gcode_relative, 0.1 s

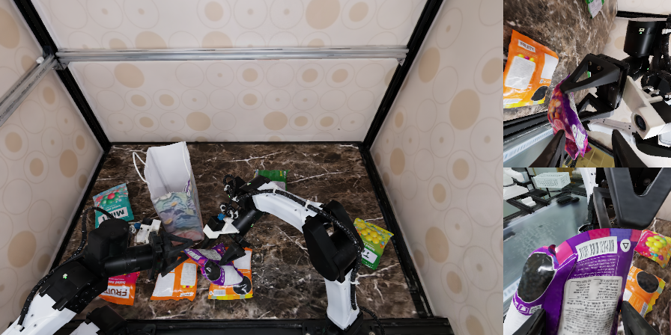R 169 40 170, -62 69 -37, 76 64 -8, 68. L 160 103 222, 36 -82 -44, 33 -33 88, 43. Camera -129 -57 884, 64 -1 -77, -1 -100 0

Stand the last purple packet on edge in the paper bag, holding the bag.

T1 G91 G1 X0.0 Y0.0 Z0.0 A0.0 B0.0 C0.0 S65.0
T2 G91 G1 X-0.4 Y-0.3 Z-0.5 A0.0 B0.0 C0.0 S30.4
